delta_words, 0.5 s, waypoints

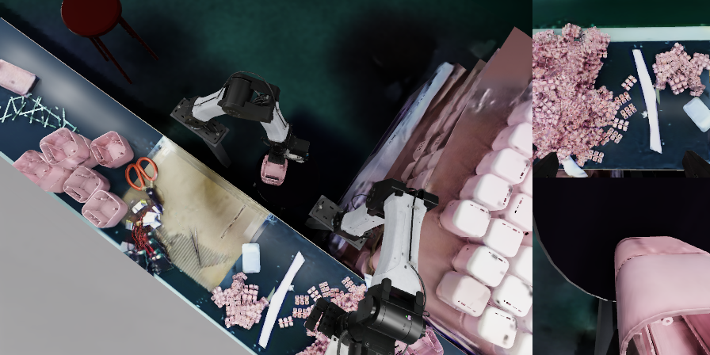R 45 1132 268, -2 100 -8, -22 -8 -97, 3. L 136 682 -248, -27 87 -42, -81 3 58, 95. Camera 1728, 0 99 16, 100 0 0

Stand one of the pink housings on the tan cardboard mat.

R left 1 up 39 tipaway 0 close 3 L right 0
